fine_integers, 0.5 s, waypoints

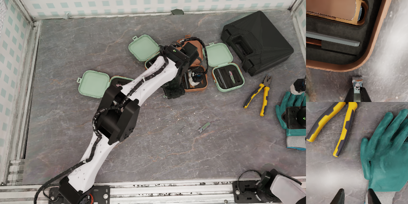R 222 -393 101, 34 1 -94, 0 -100 0, 30. L 358 -17 17, 0 0 -100, -96 -27 0, 10. Camera -20 47 880, 37 1 -93, -3 -100 -2
22194,-39284,10132,-30893,-33,-5443,3039,35806,-1734,1651,-25054,18949,-10,1029

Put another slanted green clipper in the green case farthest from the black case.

22204,-39279,10136,-30876,-42,-5456,3018,35766,-1742,2482,-25057,18945,24,368
